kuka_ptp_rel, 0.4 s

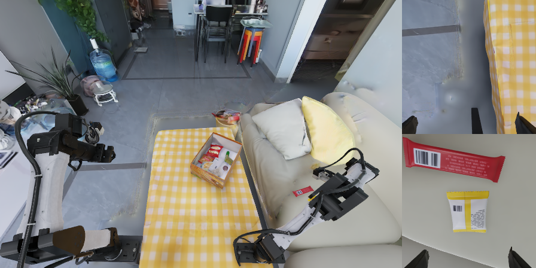R joints -58 129 113 -76 1 -86, 227 -678 491, -1 1 -100, 47 -88 -1, 76. L joints 13 77 99 -85 6 12, 270 354 726, 48 1 -88, 0 -100 -1, 92. Camera -119 -42 1275, 69 -1 -72, 1 -100 2

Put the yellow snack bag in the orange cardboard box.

R: PTP_REL {A1 -0.05, A2 0.11, A3 0.13, A4 -0.01, A5 0.24, A6 0.03}
R: GRIP(77.5)
